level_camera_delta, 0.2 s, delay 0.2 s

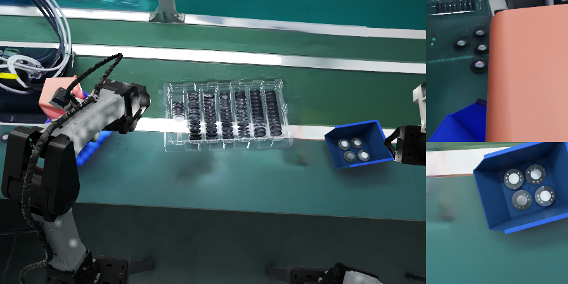R 363 509 203, 3 90 43, 100 1 -9, 39. L -376 654 330, -95 28 16, 18 4 98, 3. Camera 803, 0 93 38, 100 0 0

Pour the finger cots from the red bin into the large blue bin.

R500500500500500500499 L502493500498502502497
